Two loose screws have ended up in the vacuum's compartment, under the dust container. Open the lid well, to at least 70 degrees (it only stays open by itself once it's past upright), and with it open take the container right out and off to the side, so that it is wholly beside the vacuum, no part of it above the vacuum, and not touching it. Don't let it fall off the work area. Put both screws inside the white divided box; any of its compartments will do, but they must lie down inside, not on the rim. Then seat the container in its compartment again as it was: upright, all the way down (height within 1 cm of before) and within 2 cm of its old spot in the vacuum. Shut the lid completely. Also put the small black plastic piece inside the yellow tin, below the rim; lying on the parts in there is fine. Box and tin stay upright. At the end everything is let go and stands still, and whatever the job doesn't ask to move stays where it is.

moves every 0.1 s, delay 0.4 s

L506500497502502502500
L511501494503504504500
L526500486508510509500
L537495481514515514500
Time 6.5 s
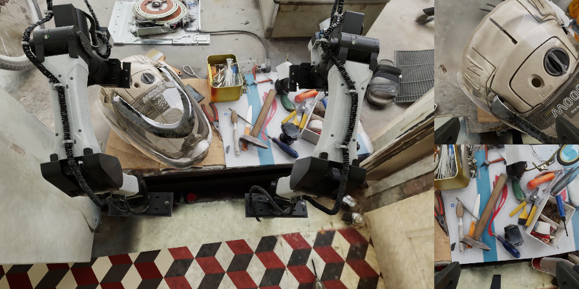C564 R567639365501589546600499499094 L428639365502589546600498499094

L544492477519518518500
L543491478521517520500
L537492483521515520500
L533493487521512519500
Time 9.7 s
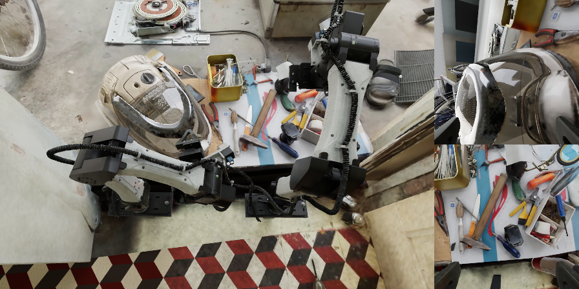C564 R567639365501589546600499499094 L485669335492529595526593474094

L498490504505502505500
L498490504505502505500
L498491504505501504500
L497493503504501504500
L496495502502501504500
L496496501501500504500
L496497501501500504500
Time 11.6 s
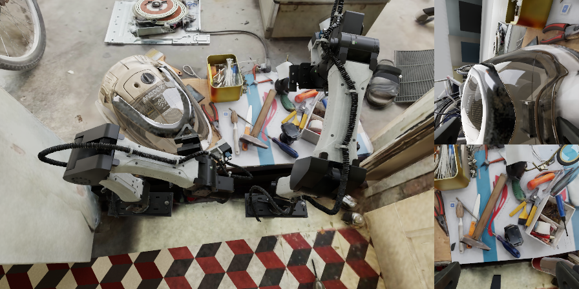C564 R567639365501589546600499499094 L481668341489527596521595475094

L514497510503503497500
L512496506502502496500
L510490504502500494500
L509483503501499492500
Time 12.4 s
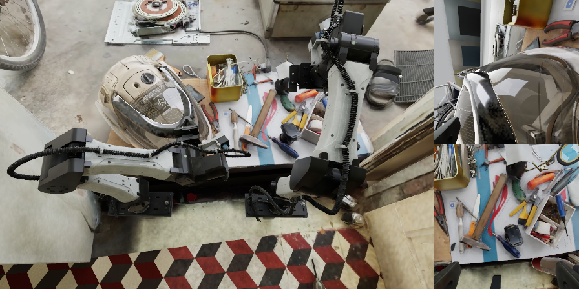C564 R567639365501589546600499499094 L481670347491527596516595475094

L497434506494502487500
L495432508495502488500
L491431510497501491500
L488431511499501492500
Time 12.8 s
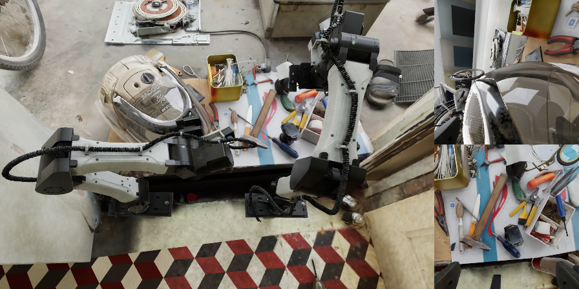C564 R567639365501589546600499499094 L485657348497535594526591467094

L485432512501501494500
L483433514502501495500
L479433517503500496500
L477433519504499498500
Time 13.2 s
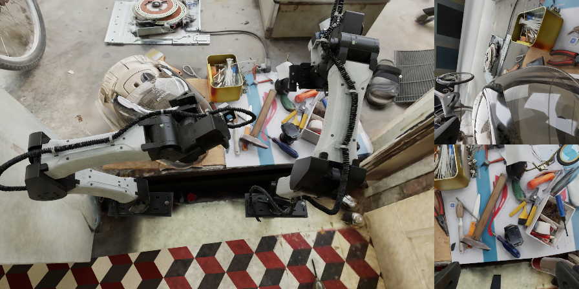C564 R567639365501589546600499499094 L485638350504542591534585460094

R495505498499500500500 L475437522504499501500
R489509497498501501500 L476443523504499503500
R474523492494502502486 L476450524503501504500
R463532487493504503486 L477454526502502505500
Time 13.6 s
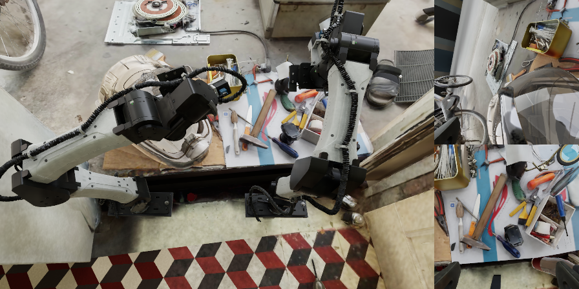C564 R567639365501589546600499499094 L481619354508542591539582459094

R453541482491507503479 L476457527502504505500
R449544480491510503486 L477460529502505505500
R447547481490513503479 L479466530501508504500
R447549483490515504486 L479469531501510504500
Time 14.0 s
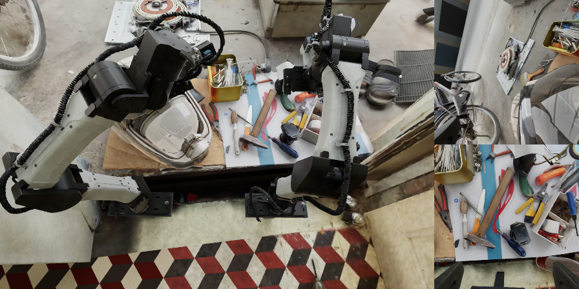C564 R558646364497592539600502503081 L471602362503538592540584464094

R448550484490516504479 L480473532501512503500
R447551486489517504486 L482475533502514502500
R448554488489516504481 L485479533502515501500
R449557489489515504488 L488480533504516501500
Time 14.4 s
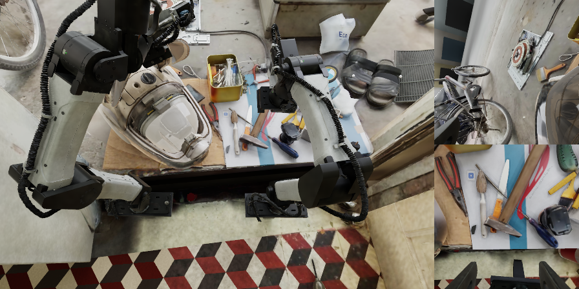C564 R538663356494597524600505502054 L458590373496536593539586468094

R462556492492513504490 L494481530505517500500
R472554495495511504500 L497481528507517499500
R484549499497509504500 L500481524508516499500
R490545500499506503500 L500481523509515498500
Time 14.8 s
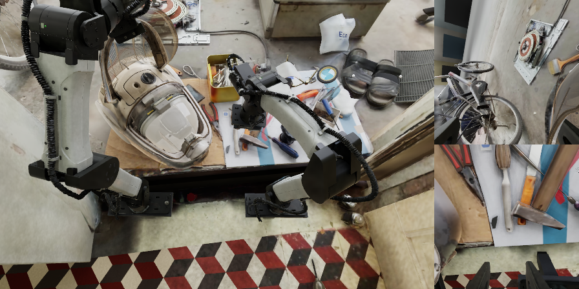C564 R521681350494599512600506493029 L444586384494539592536587466094

R493534501500504503500 L503479519510514498500
R494525501500502502500 L506476517512513498500
R495513501 L511474511512512499500
R496508499 L513472508513511499500
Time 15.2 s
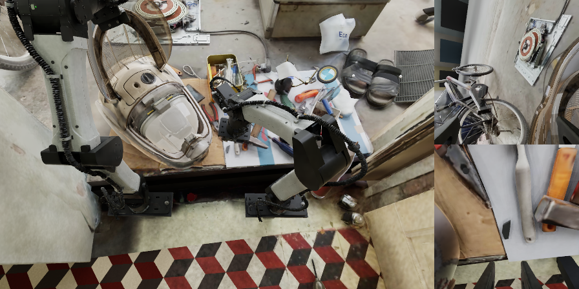C564 R515696348494599508599507485026 L437586391498540592534586463094

R499505495 L513472507513510499500
R500505493497501500500 L512472508512508499500
R502505491496501499500 L512473507512508498500
R502505491496501499500 L512473507512507498500
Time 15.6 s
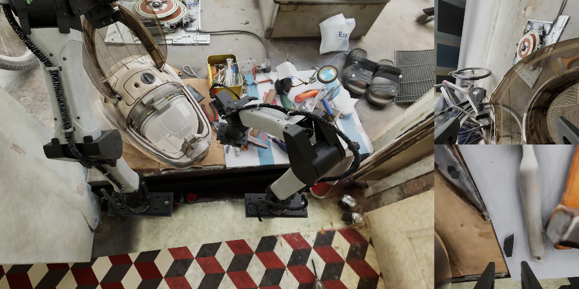C564 R514702350492599510598510484026 L434588394503541591533586460094

R502505491496500499500 L512475506511507498500
R502505491496500499500 L511475506511507498500
R502505491496500499500 L511475506511507498500
R502505491496500499500 L511475506511507498500
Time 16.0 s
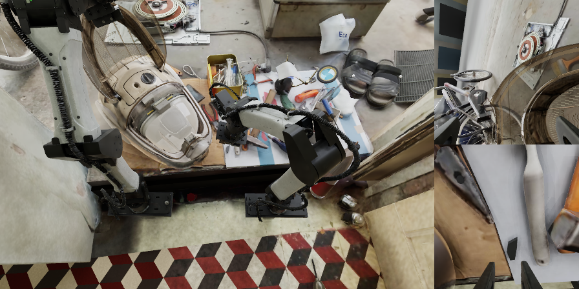C564 R514702350491599511598510483026 L435587394504540591532586461094

R502505490496500499500 L511475506511507498500
R502504491496500499500 L511475506511507498500
R501503494497500499500 L510476506511506499500
R501502496 L508480505509505499500
R501502496 L505486504507503500500
R501501496 L504489503505502500500
R501501496 L503491502504502500500
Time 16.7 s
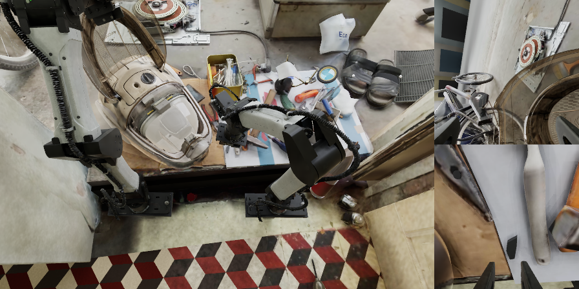C564 R513703349491599510598511484026 L436585395507537593532587463094

R502501497 L503492502504502500500
R502501497 L502492502504502500500
R502501497 L502493502503501500500
R502501497 L501493502503501500500
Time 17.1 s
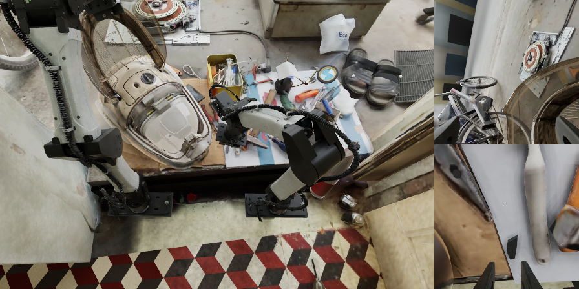C564 R513703349491599510598510484026 L437583395509534594532588465094

R502501497 L501493502503501500500
R502501497 L501494501
R502501497 L502495501
R502501497 L501495501
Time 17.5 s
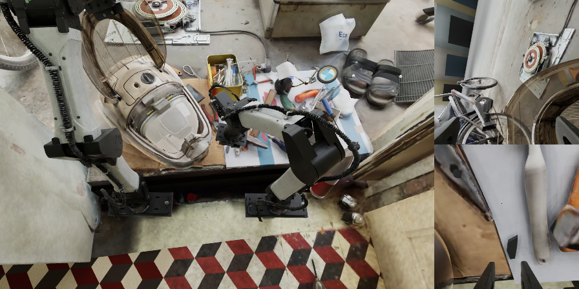C564 R513703349491599510598510484026 L437582396509534594531588465094

R502500497 L501495501
R502500498 L501495501
R502503496 L501495501
R501506495 L501495501
R501506495 L501495501
R500507496 L501495501
R499507498 L501495501
R499506499 L501495501
R498507501 L501495501
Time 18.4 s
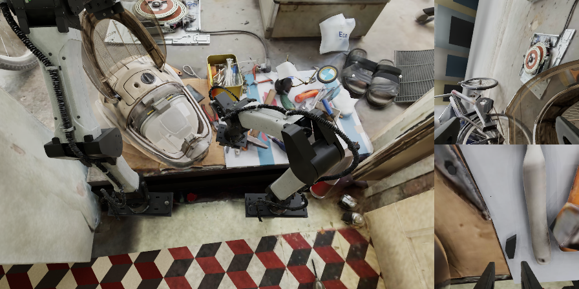C564 R514704348492599508598509483026 L437582396510533594531588465094

R497507502 L501495501
R497509503 L501495501
R498509503 L501496501
R498509503 L501496501
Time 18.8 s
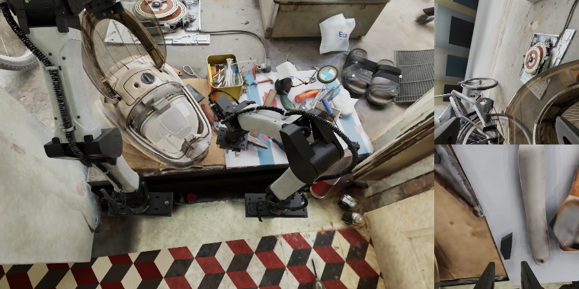C564 R514707347493600507598508483026 L437582396510533594531588465094

R498509503 L501496501
R497509504 L501497501
R497508504 L501497501
R497508504 L501497501
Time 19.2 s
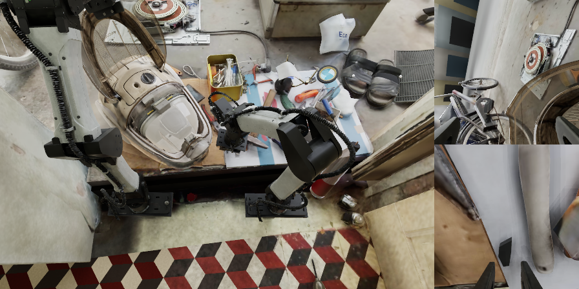C564 R514709346493600506598508483026 L437582396510533594531589466094

R500500500500500500500 L501497501
L501497501
R500499500 L501498501
R499498501 L501498501
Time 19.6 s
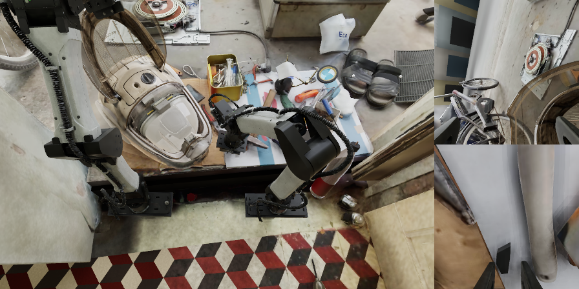C564 R514711346493600506598508483026 L437582396510532594531589466094

R499497501 L501498501
R500496501
R500495501
R500494501
R500494501
R500496501501500500495
R500497501501500500495
R500497501501500500492
R500497501501500500492
R500497501501500500492
R500497501501500500493
R500497501501500500495
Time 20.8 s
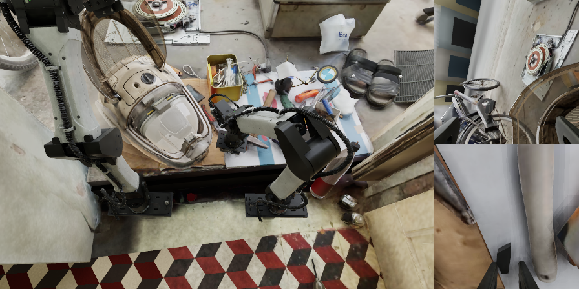C564 R514711346493600506598508483019 L437581396510531594531589467094

R500497501501500501495
R500497501500500501495
R500497501500500501495
R500497501501500500506
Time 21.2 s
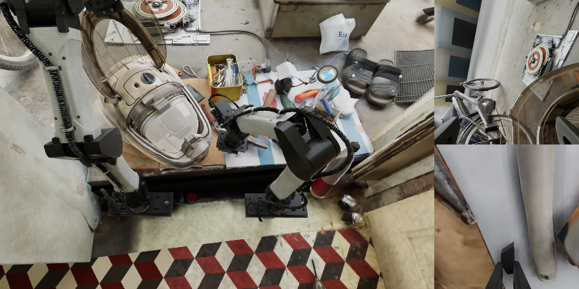C564 R514711346493600506598508483011 L437581396510531594531589467094

R500497501
R500498501
R500497501
R499497501
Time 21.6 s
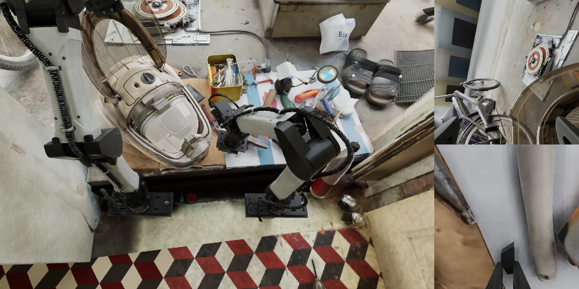C564 R514711346493600506598508483011 L437581396510531594531589467094

R499497501
R499497501
R500497501
R500497501
R499498501
R499497501
R499497501
R500498501
R500497501
R500497501
R499497501
R500498501
R500498501
R500497501
R500497501
R500498501
R500498501
R500498501
R500497501
R500498501
R500491501 L502504495499500498500
R500485501 L505508491498501497500
R500467502 L512519478494501492500
R498451504 L518523463493502488500
R497433511504498501500 L527528446491503482500
R501425514505496499500 L533530438491504478500
R504424519506493497500 L533537437488503476500
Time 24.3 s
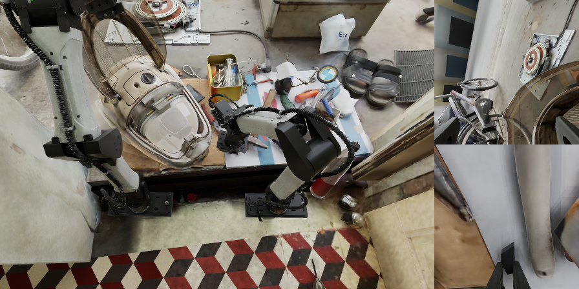C564 R515710345494600506598507483011 L437585396510535593532588464094

R507425523507491495500 L532544440485503475500
R510443540508490492500 L524554446479501474493
R511461556509490490500 L518563450473499474493
R509488570509489489500 L509569456466497476488
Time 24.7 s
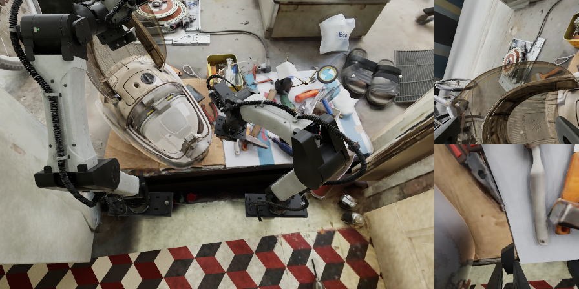C564 R511690351489599512598513485011 L445596381519543588543577453094

R506502577510488489500 L501574459461496478491
R503504583513487491500 L493576463458494481486
R499500590516487493500 L491578463457495481490
R497497596518487495500 L499577470460497483489
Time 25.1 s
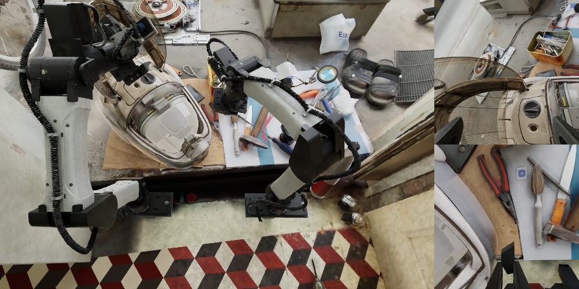C564 R509669367488597522599513495011 L453613365533553578558554439084

R496496598519487495500 L505577476464498485494
R496498598518488495500 L515563486475500489500
R497500597516490495500 L519549494485500492500
R498506590513492496500 L517530500493500495500
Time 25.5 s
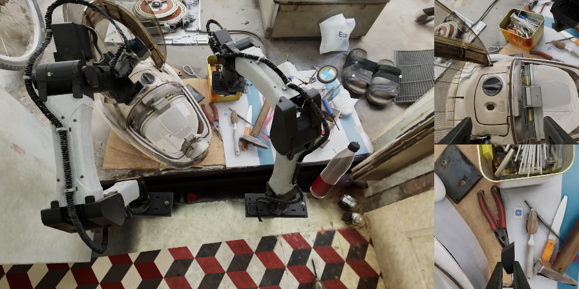C564 R508672390491596528600507506011 L447635360537572559571519432067

R501514580510494496500 L513519503497499497500
R505528552505496495500 L506509501498498498500
R507538530501497495500 L504506498498498499500
R508542513499498495500 L502506495497498499500
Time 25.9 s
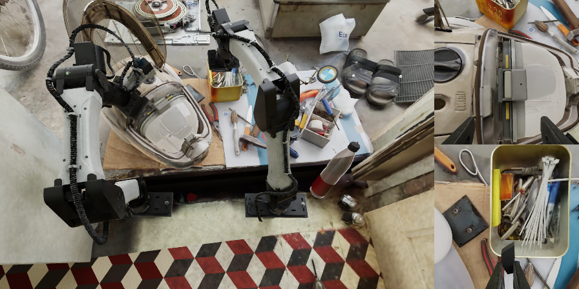C564 R504671419488590541598505517011 L451653358544579542570499429065

R506540514502498497500 L502507493496499499500
R505539516504499498500 L501507491496499499500
R504529518507500500500 L501508491495499500500
R503512521511500501500 L501508491495499500500
